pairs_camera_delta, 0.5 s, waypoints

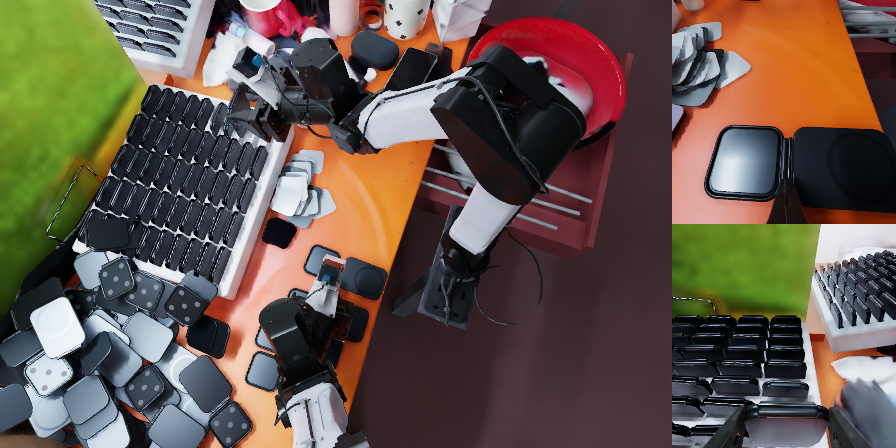R -159 -201 725, -90 -14 41, 28 -92 29, 58. L -5 102 763, 26 -57 78, 95 31 -10, 0. Camera 770, 0 -29 -96

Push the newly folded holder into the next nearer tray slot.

R: position x=+0 y=+5 z=+13 rotation rx=-0.2 ry=+0.0 rz=-0.2 grip=-11 | L: position x=-1 y=-1 z=-22 rotation rx=+0.0 ry=-0.1 rz=-0.1
